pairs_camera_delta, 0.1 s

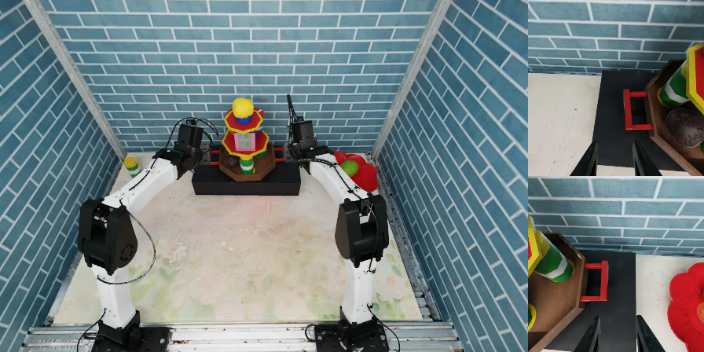R 111 -96 957, -7 -19 98, 100 -5 6, 31. L -232 -83 935, -6 -21 98, 100 -6 5, 31. Camera 890, 1 -64 -77

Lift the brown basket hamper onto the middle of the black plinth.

R: position x=+0 y=+1 z=+0 rotation rx=+0.0 ry=-0.2 rz=+0.0 grip=+1 | L: position x=-2 y=+5 z=+2 rotation rx=-1.5 ry=-0.5 rz=-0.1 grip=+1
